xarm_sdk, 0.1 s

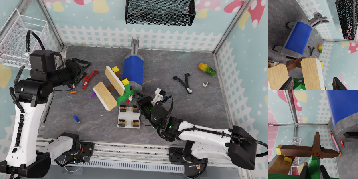R 229 -10 248, 82 57 -9, -5 -8 -100, 17. L 254 203 385, 69 -51 -51, 28 -47 84, 56. Camera -145 -12 944, 49 2 -87, 6 -100 1
right.set_servo_cartesian([229.1, -10.4, 248.3, -95.0, -2.1, -55.1])
right.set_gripper_position(160)
left.set_servo_cartesian([254.3, 202.8, 385.3, 121.3, -10.4, 47.3])
left.set_gripper_position(510)

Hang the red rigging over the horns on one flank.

right.set_servo_cartesian([222.5, -22.9, 290.5, -90.6, -18.3, -61.2])
right.set_gripper_position(0)
left.set_servo_cartesian([308.5, 227.0, 315.4, 142.0, -14.7, 35.7])
left.set_gripper_position(402)
